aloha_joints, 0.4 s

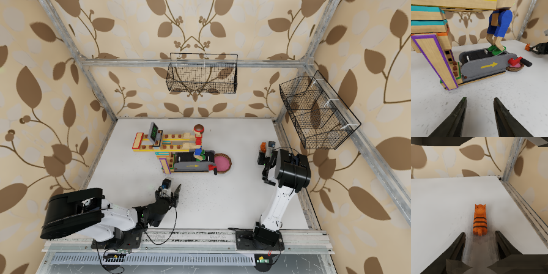R joints -19 119 38 57 -13 -6, 449 -421 29, 91 -8 -40, -9 -100 0, 52. L joints -72 86 11 51 -50 -19, 214 73 97, 91 -31 -28, -32 -95 -1, 48. Camera -112 -76 867, 63 1 -78, 1 -100 0
[-1.254, 1.508, 0.185, 0.888, -0.867, -0.339, 0.51, -0.331, 2.075, 0.663, 0.996, -0.228, -0.099, 0.56]

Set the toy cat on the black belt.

[-1.254, 1.508, 0.185, 0.888, -0.867, -0.339, 0.51, -0.312, 2.135, 0.739, 0.978, -0.202, -0.088, 0.56]
